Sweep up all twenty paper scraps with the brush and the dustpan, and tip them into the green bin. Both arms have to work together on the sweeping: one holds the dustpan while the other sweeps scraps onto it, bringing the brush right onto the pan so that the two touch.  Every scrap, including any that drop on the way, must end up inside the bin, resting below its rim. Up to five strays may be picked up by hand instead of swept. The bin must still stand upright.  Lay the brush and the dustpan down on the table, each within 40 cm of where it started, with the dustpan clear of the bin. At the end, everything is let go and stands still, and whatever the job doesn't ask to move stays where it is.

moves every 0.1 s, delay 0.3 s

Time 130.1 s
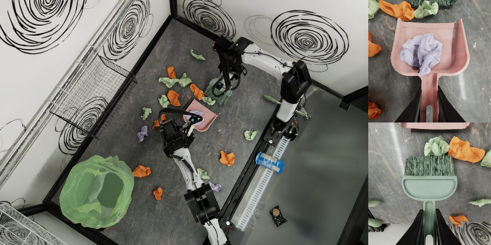C579 R550780359496600493417501556022 L507798299535583544581497441025

R477498472500503502490 L496503512502499505490
R476506468497502501490 L497502512502499504490
R477515464494501500490 L499501513503500503490
R483505473493500502490 L502499515505501503490
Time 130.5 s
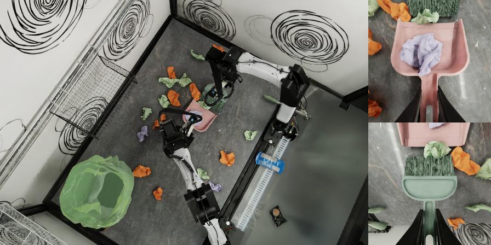C579 R545779352499600498419500558022 L506798298533584543581498442025

R495492491495500502490 L502498515505501502490
R502482499494501503490 L503497515505501501490
R505473504495501504490 L504496514505501501490
R508468508495500504490 L504494513506501500490
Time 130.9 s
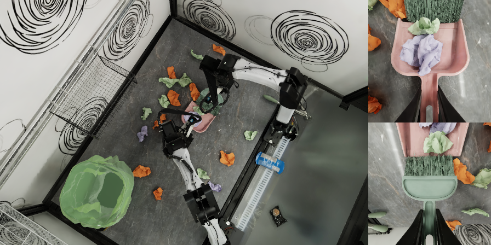C579 R540779346498600500418499558022 L505799297532585542582497443025

R514467512497499503490 L504494511505501500490
R518470515497498501490 L503493510505501500490
R519473514498497501490 L502493508504500500490
R515479509498496500490 L501493508504500501490
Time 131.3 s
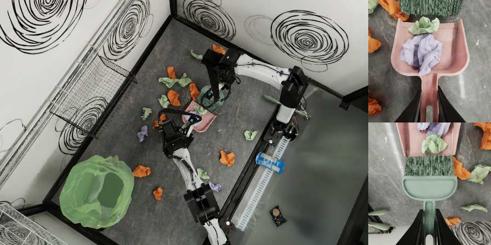C579 R541775349496600497420499560022 L506798298533584543581497442025

R513485507497496500490 L501494507504500501490
R511487506497496499490 L500493507504500501490
R509489507497497499490 L499493508504500502490
R508492506497498499490 L499491509504500502490
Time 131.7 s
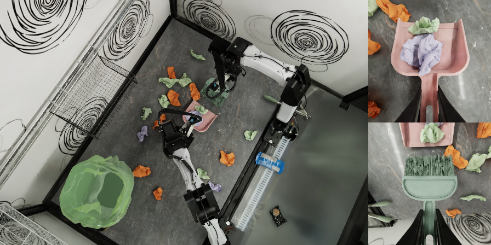C579 R547769356496600496421499561022 L507798298535583543581496441025

R506496504496498498490 L499491509504500502490
R503499501496498499490 L499494508503499503490
R500499498497498500490 L499497507502499503490
R499498497 L499500506501499503490
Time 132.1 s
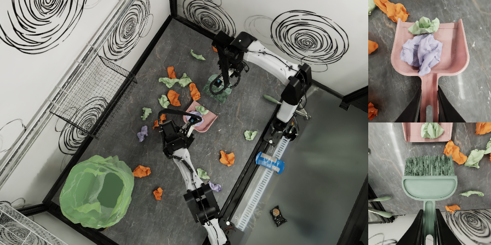C579 R549765359496600496420499560022 L507798297536583543581495441025

R499498496 L497501505501499504490
R499498496 L497501505501499504490
R499498497 L497501505501499504490
R499498497 L497501505501499504490
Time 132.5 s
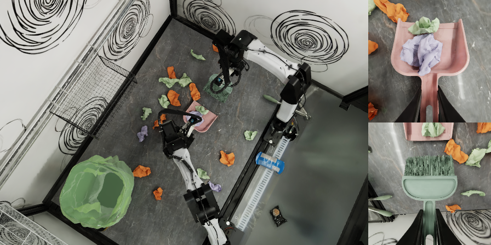C579 R550765360497600495420500560022 L507798297536583543581495441025

R499498497 L496500506501499504490
R499498497 L496500506501499504490
R499498497 L497500506501499504490
R499498497 L496500506501499504490
R499498497 L496500506501499504490
L497500506501499504490
L496500506501499504490
L497500506501499504490
L497500506501499504490
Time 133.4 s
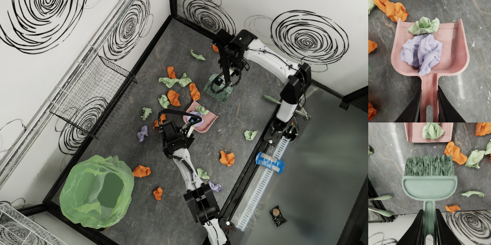C579 R550765359496600494419500559022 L507799297536583543581495441025

L496500506501499504490
L496500506501499504490
L497500506501499504490
L497500506501499504490
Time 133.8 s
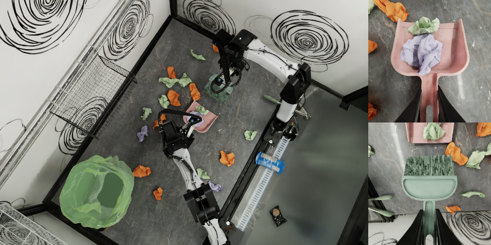C579 R550765359496600493419501559022 L507799297536583543581495441025

R489501502500506502490 L495493506508499500490
R478503503499511503490 L493485506516499496490
R469503506499519504490 L488472501518496495490
R463503507499525505490 L480452501519492495490
R463502507499527504490 L474442500515488499490
R464500507499528504490 L473440498512486500490
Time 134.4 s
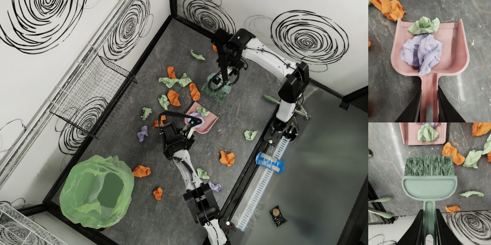C579 R548765360495600493421501561022 L508801296538582544580494441025

R472500505499523503490 L480452497508488501490
R473500504499523504490 L481459493505487500490
R471500505499524505490 L480462489503485500490
R473499505500521505490 L481466489502486500490
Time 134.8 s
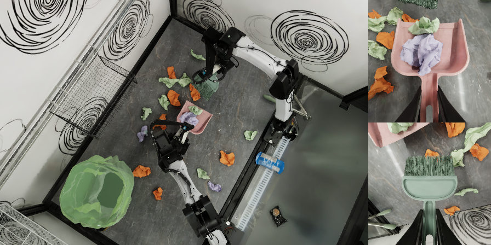C579 R536766363491599493438500578022 L501788292534574557587498451025

R472500506500522506490 L479462486502485501490
R472501506499523507490 L477460485501483502490
R473500507500520507490 L479466485500484502490
R471500507500521508490 L478464484500483502490
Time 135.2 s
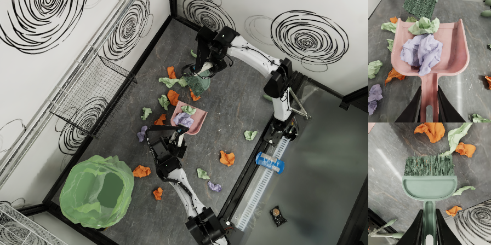C579 R530766364488599494454500589022 L497778288529572563592497461025

R469500508500522508490 L477464482500482502490
R470499507500520508490 L479468483500483502490
R470499509501521509490 L477464483501482503490
R470499509502521509490 L477461483502482503490
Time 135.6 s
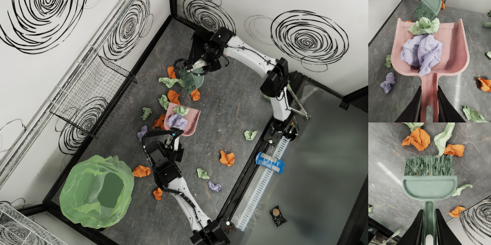C579 R524767366484599496472500596022 L492768283521572566596496474025

R471498510502520509490 L477463484502483504490
R469498511504521509490 L475458482503482505490
R469498512505523509490 L474454482504481506490
R471498512505521508490 L475456484504482506490
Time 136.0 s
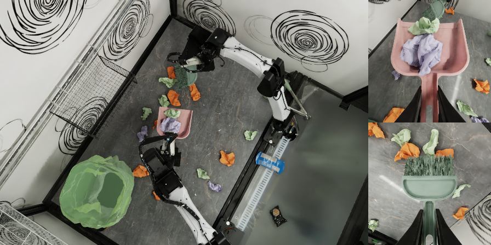C579 R518768367479598498490500599022 L488759278512572569599495488025

R469497513506522509490 L474452483505481507490
R468496514506524510490 L472452481505480507490
R471496514506522510490 L474456482505482507490
R469495514506522510490 L472455479505481508490
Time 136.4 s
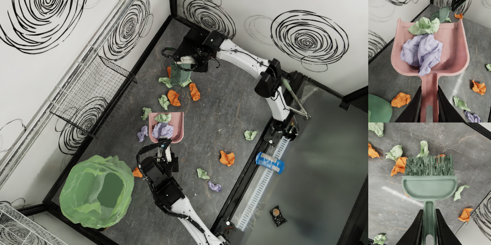C579 R512769368476597503508499600022 L484751271502572570600495502025

R467494514506523511490 L471454477504481509490
R469494514506521511490 L473458479504482509490
R469495512507522511490 L471456477504481510490
R468496512508524512490 L470456474504481510490
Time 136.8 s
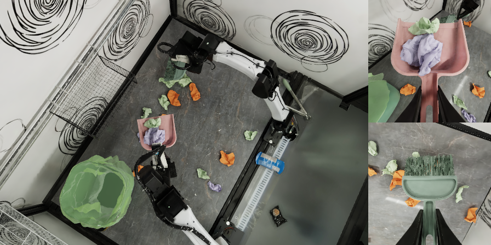C579 R506770369473596509526498597022 L479742265490570570598497517025

R469495512508522512490 L471460477503482510490
R467495512509522513490 L469459474503482511490
R467495513509524513490 L469459472502481512490
R470494514509522513490 L471462474502483511490
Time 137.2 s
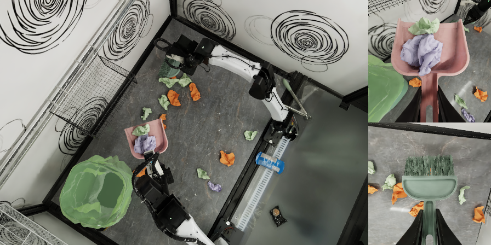C579 R501772369472595516543498590022 L474734258477570568595500531025

R468494514510523513490 L469461471501482513490
R468493514510524514490 L467462468500482513490
R469491514510522514490 L469465471500484513490
R473499513509520512490 L466467469498484513490
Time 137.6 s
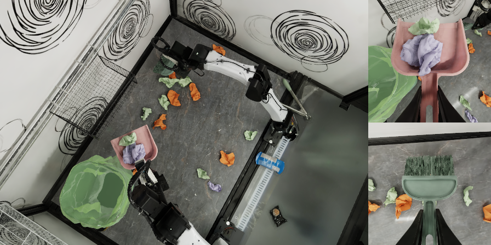C579 R495774369471593524558497581022 L468728250465569563590505544025

R476504513508518511490 L464471468496484513490
R477508514507517510490 L462473466494484513490
R480516512505513508490 L459476464492484513490
R483521510503509507490 L459481463490485512490
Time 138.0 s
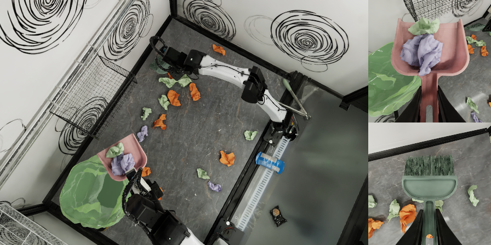C579 R490777369472590532571497571022 L461723242454569556583511555025

R486521509502506506490 L461483465490486511490
R489506506503505507490 L462483463488487511490
R491492502503504508490 L461482461487488512490
R492481500504503509490 L462482461487488512490
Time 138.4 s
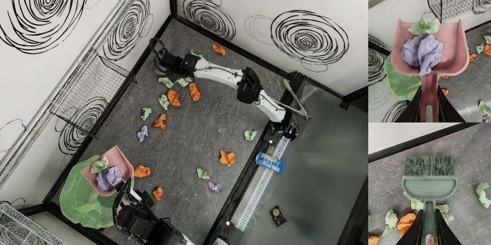C579 R488786370475591534577497564022 L452719231443569545574520564025

R498472491500502506490 L462484459484490511490
R505463482497502504490 L462484459482491511490
R510459476494502501490 L463484461482493511490
R517458470492502499490 L465483463479495511490
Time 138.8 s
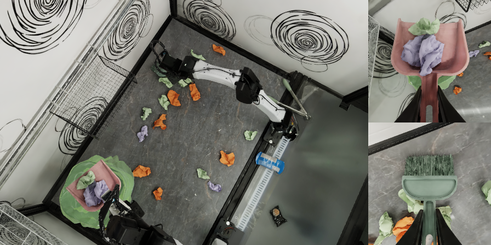C579 R489790369477592533578497563022 L444717220436570531567531567025

R520459468490502497490 L467481465477498511490
R517463475493502499490 L473481473480499511490
R519468474494502498490 L478480481480501511490
R523473471494502497490 L480478487479503512490
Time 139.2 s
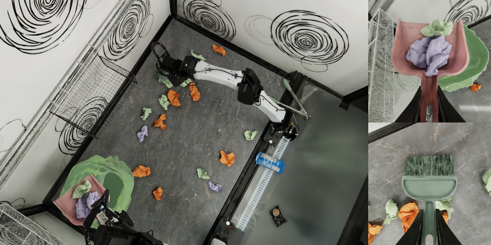C579 R493786362483595524578498563022 L435716210432571517564545563025

R520476475495502498490 L481477491482503512490
R523478472496502499490 L482474496481503514490
R525480470496502499490 L482471500480504516490
R520481476498502500490 L483471502484503515490
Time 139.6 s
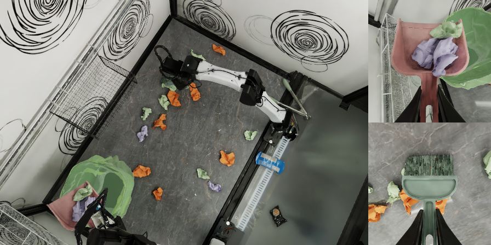C579 R500782354491598515577498563022 L431713205429570508564559550025

R516480473499502503490 L483468506482503516490
R517483471499502504490 L483464507480502518490
R523486467500503504490 L485463510477502519490
R522486466501503506490 L487463511476501520490
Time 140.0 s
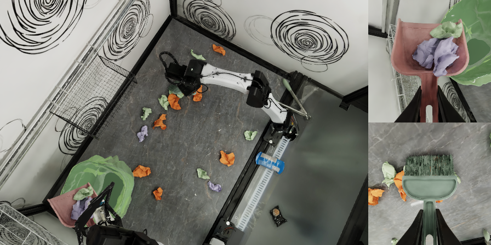C579 R508780345497600509577497564022 L429710206426567503564569534025

R512487477503503507490 L487467505482499517490
R511489478503503508490 L488466504482497517490
R512492478504503508490 L489466504480496517490
R510493483503503507490 L490469504485495516490
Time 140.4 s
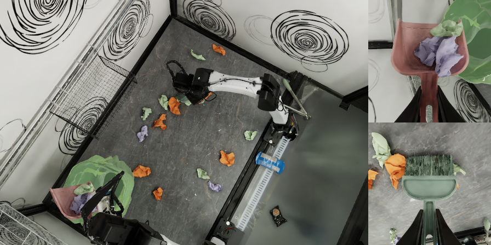C579 R518779334501600506577496564022 L429705210420560497560580511025

R512491480504503507490 L492470506483495516490
R513493478504504507490 L493470505480493516490
R521495473504503506490 L495473507476493515490
R522494471504503506490 L496479510474492514490
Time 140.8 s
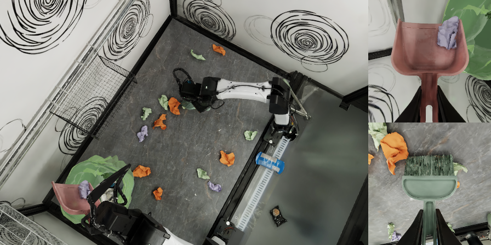C579 R523779326499600506576497564022 L429702213416553490554584494025

R522495472504504506490 L494483504482492512490
R521496474504504506490 L493485498490491510490
R517496478504505506490 L498477497503495512490
R514496482504505506490 L505471500513498514490
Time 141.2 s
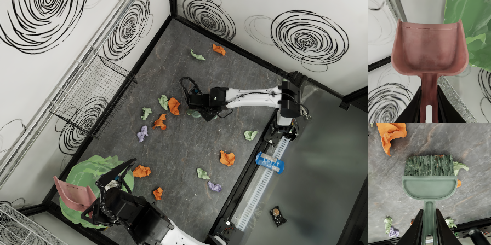C579 R532779316499600506576497565022 L430698217412544480548584473025

R516497480504505506490 L517469507519503515490
R520497477504504506490 L529462513523507515490
R517497482504504506490 L527459514522507515490
R508484491503504506490 L528464518524508511490
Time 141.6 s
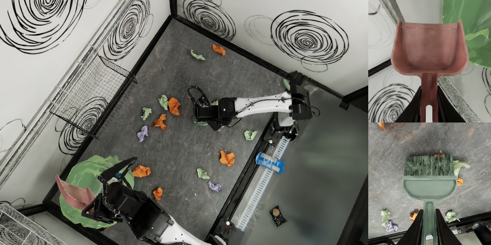C579 R539779307499600507576497565022 L430700218412542479546583469025

R501472500503505505490 L528477521524509505490
R499474504504504505490 L520486518519506503490
R498468508504502506490 L520491517520506499490
R501467512504499505490 L520495515521506496490
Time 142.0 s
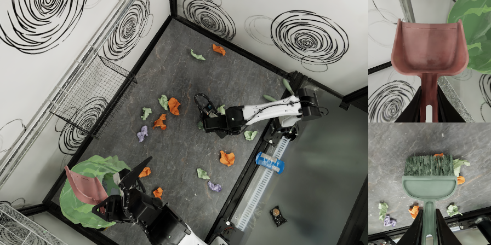C579 R545777300498600507576497565022 L439694222408539495539589478025

R508471517505494504490 L522502515523507492490
R515478520505490504490 L525506516523508490490
R522487524506485504490 L523512516522508487490
R525494525506481505490 L522517516519509484490
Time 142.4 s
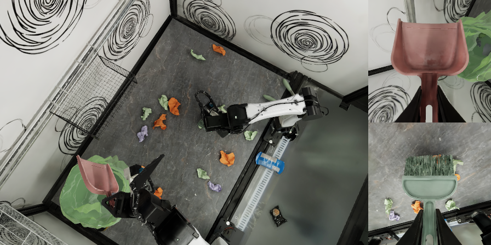C579 R544770300497600507576498565022 L446696228411544510543589487025

R526498524506478505490 L520523516515509483490
R524499523506476505490 L521527517512510482490
R513499516505481505490 L514517510509506488490
R513500514504481505490 L513516509507507489490
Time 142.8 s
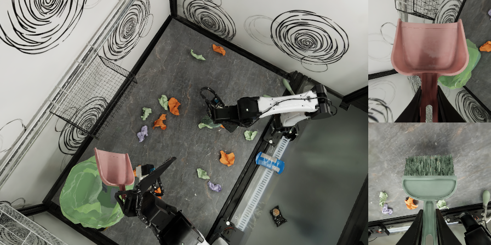C579 R551766305494600507567499574022 L454703233422557527557582494025

R515502514503480505490 L514517509505508490490
R515502513502483504490 L511513507504506492490
R516501514502482504490 L513517508502508492490
R519503514502480503490 L514519509501509491490
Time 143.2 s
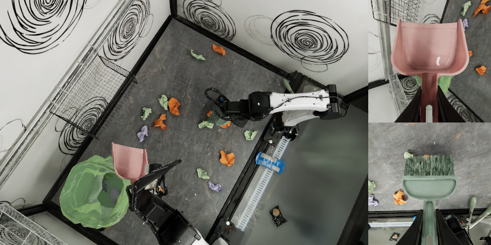C579 R559766310491599507552498585022 L460714236438569537571569490025

R519505513502482502490 L512518507500508493490
R521504514502480502490 L515520508500509492490
R520504514502478502490 L517523510500510492490
R520505514502480501490 L516521509501510492490
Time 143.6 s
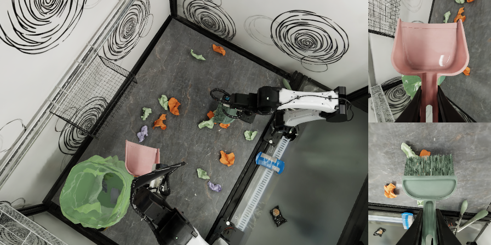C579 R565766314489599505538499592022 L465723238452577542579558482025

R522505514502478501490 L519521511502510492490
R521505513502478501490 L520517513504509492490
R521506512502479501490 L520516514504508493490
R513505507502482502490 L512506512504506496490
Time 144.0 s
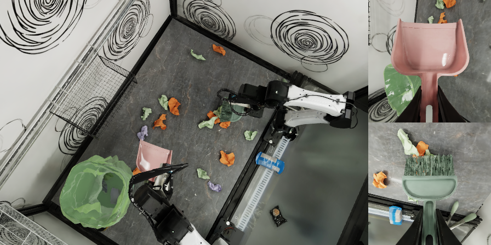C579 R572766319488599504523499597022 L471734240468584543584546473025

R506504503501487502490 L510503512505505498490
R501504500501492501490 L508502511505504498490
R500504500501495501490 L509505510504503497490
R499504500501497501490 L507502511504503498490
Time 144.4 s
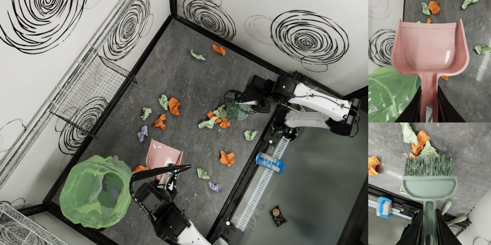C579 R578767323488599502508499600022 L477741241481587545587536467025

R499504501 L505500511504502499490
R499504501 L503500510504502499490
R499504501 L502500509504501500490
R499503501 L498500507503500501490
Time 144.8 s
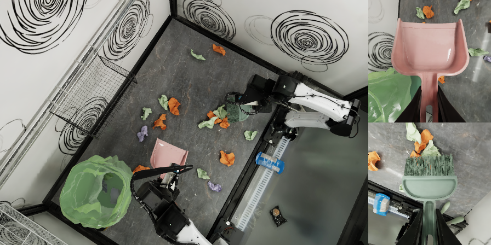C579 R578767323487599501502499600022 L481744242487588546588531465025

R498503501501501500490 L495500505501499502490
R498502502 L493498504501499503490
R498502502 L493498504501499503490
R498501502 L493498504501499503490
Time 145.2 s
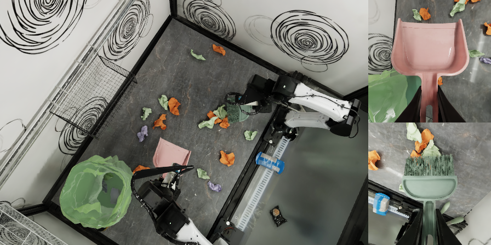C579 R578767323488599501502499600022 L482746243491588547589528463025

R498501502 L493498505501499503490
R498501502 L493498505501499503490
R498501502 L493498505501499503490
R498501502 L493498504501499503490
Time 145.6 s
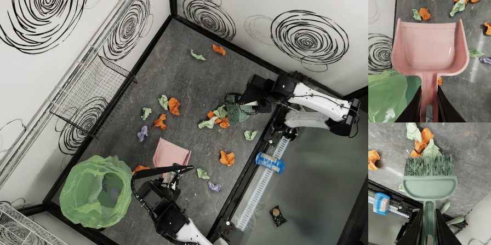C579 R578767323488599501502499600022 L482746243491588547589529463025

R498501502 L493498504501499503490
R498501502 L494498503
R498501502 L495499503
R498501502 L495499502
L495499502
L495499502
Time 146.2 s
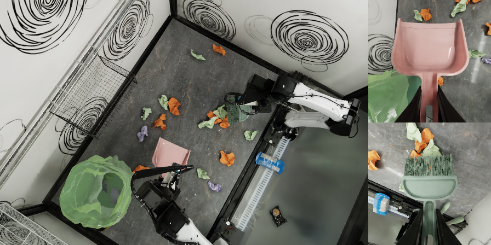C579 R578767323488599501502499600022 L482746243490588547588530464025

L495499502
L495499502
L496499502
L496500501
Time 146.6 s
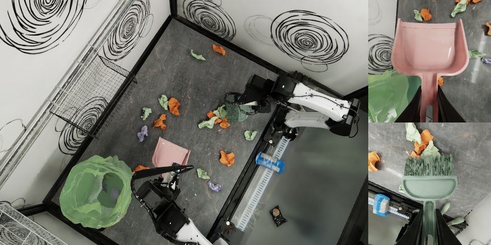C579 R578767323488599501502499600022 L482746243490587547588530464025

L497500501
L498500501
hold
hold
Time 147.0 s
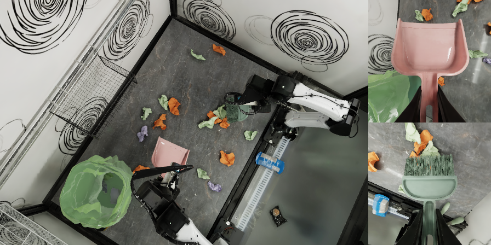C579 R578768323487599502502499600022 L481746243489587548588531464025

hold
hold
hold
hold
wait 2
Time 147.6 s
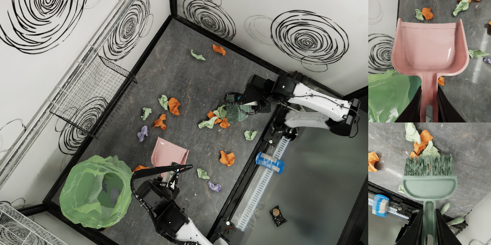C579 R578767323487599502502499600022 L481746243488587547588531464025

hold
R499500506498494499490 L506508510500506496490
R498501513497489498490 L511518519500512493490
R498500520497483498490 L516527527500516489490
R495496522496478499490 L519529529500518487490
R492493522497475502490 L520527530502518486490
R492491521497473503490 L521525530503518485490
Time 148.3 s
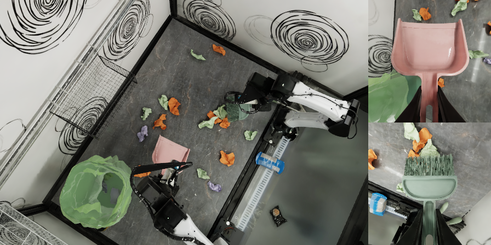C579 R578768325489599501499499600022 L481750246493589546588527460025

R493492521497472504490 L523525528503518483490
R493493522497472503490 L525525527502518482490
R494495522497472503490 L526525526502518481490
R494496522497472503490 L528525524501518481490
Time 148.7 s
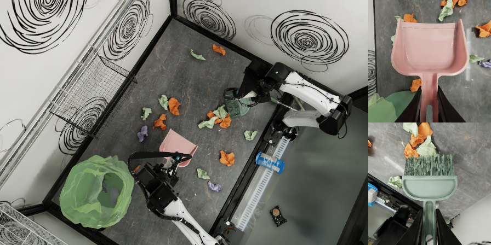C579 R577768333492600496481502598022 L485761256512589543583515447025

R495497522497473503490 L527526522501516481490
R495498522497473503490 L526526519501515482490
R495498520497475503490 L524530511500512485490
R495499519497476503490 L522532504499509488490
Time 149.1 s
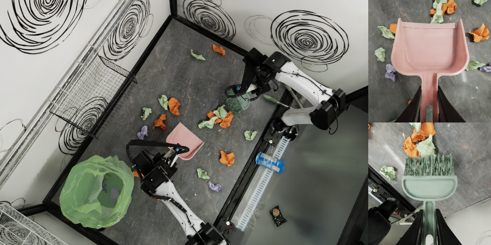C579 R576768341492599493462503593022 L487770264528587541577505436025

R498505514497479501490 L518536498498505492490
R502512509497482498490 L515540495497503494490
R501519502498488497490 L513545494497501495490
R501525498500492496490 L511547496497501496490
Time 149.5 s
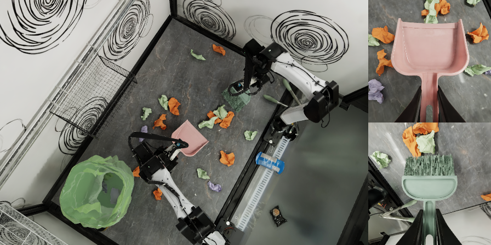C579 R575769349493599491441504581022 L491782271541584535569497427025

R499528494500496495490 L510542496496501498490
R496527492501497495490 L508537496495501499490
R488519488502499496490 L507524494496500499490
R482513483501500497490 L507515491496500498490
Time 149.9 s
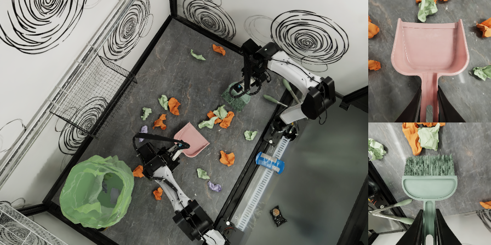C579 R575775350496599490433505574022 L493794271542584534568495427025

R475505480501502498490 L508510489495500497490
R471501478501503499490 L509509487494500496490
R471500475500504499490 L509509487494500496490
R470499474500504499490 L509509487494500496490
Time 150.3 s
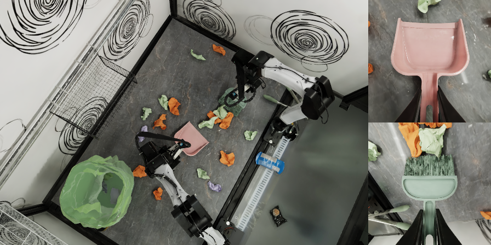C579 R571780347498600493430504571022 L493800273540585534567498426025

R470499474500505498490 L509509487494500496490
R469498474500505498490 L509509486494500496490
R469499474500505498490 L509509487494500496490
R469499475500505499490 L507508488495500497490
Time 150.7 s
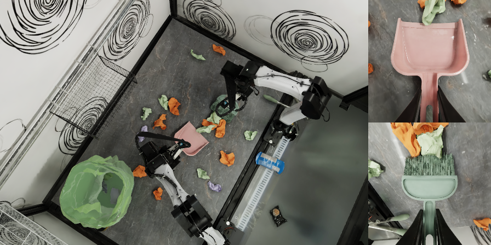C579 R559781337498600495428502570022 L493800273540585534568498426025

R469499475500505499490 L507507488495500497490
R469499474500505499490 L507507488495500497490
R472497474500505498490 L506507488495500497490
R475496475500505498490 L506507488494500498490
